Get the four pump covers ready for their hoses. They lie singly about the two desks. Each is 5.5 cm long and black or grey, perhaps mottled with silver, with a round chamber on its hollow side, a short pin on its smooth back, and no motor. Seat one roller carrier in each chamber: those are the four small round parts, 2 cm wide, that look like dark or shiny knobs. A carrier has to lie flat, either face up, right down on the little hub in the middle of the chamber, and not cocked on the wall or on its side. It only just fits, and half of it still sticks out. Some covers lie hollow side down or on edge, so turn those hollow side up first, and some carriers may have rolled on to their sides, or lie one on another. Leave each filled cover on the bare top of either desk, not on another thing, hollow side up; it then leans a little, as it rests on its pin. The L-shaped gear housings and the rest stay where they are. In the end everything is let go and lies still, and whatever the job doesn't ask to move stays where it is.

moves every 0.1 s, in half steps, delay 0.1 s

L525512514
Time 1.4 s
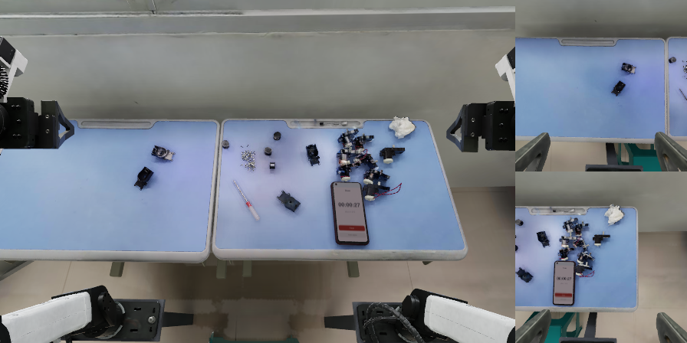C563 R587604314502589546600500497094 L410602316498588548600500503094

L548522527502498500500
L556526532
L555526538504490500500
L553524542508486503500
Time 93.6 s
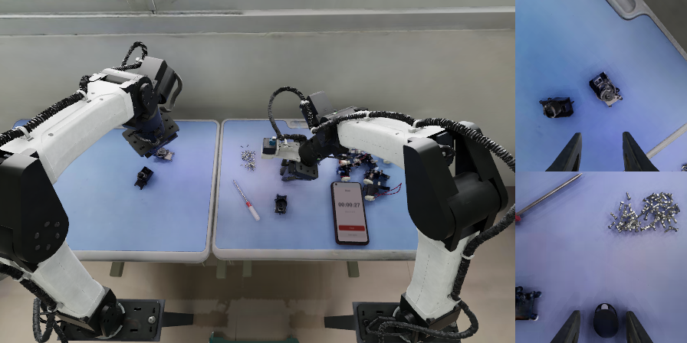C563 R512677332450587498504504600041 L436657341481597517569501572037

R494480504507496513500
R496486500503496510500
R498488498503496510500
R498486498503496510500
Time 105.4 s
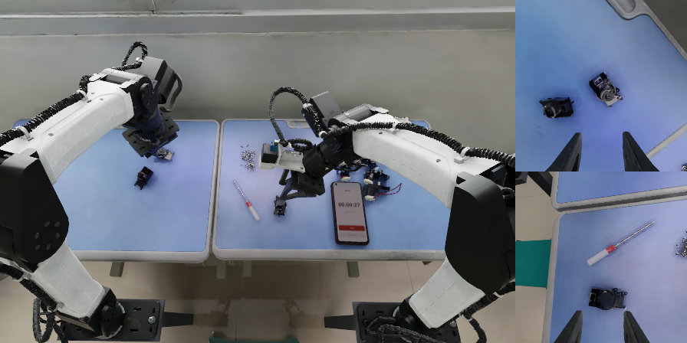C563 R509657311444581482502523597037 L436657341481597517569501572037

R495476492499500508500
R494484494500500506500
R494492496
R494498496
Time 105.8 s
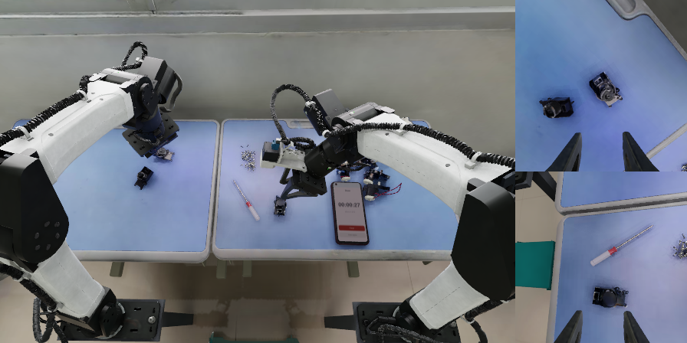C563 R509654310443580483502522598037 L436657341481597517569501572037

R496500496
R496500498
hold
hold
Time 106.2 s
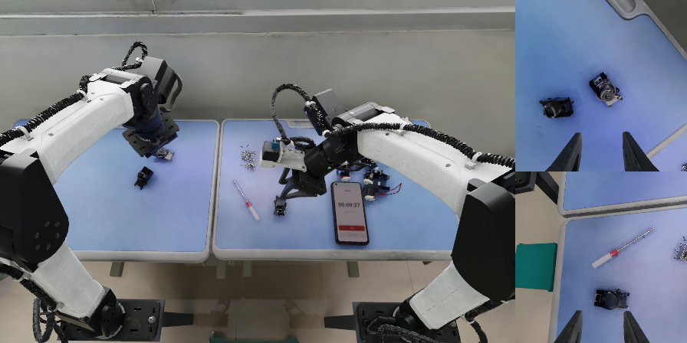C563 R509654310442579482501523597037 L436657341481597517569501572037

hold
hold
hold
hold
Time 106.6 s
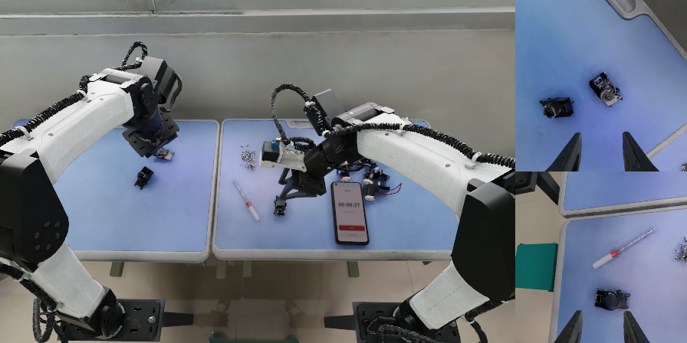C563 R509654309442579482501523597037 L436657341481597517569501572037

hold
hold
hold
hold
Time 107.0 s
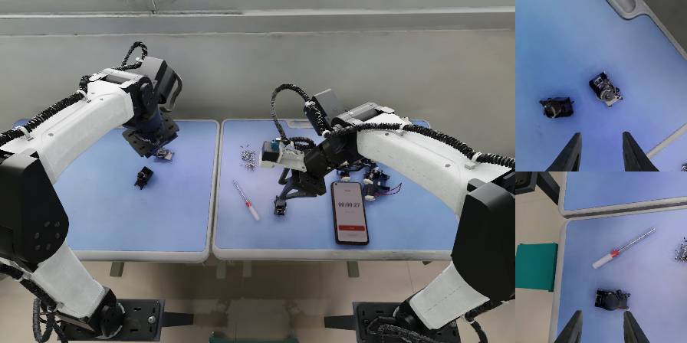C563 R509654309442579482501523597037 L436657341481597517569501572037

hold
hold
hold
hold
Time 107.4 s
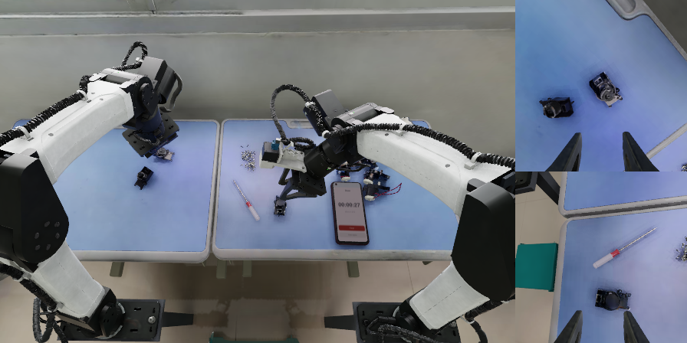C563 R509654309442579482501523597037 L436657341481597517569501572037

done
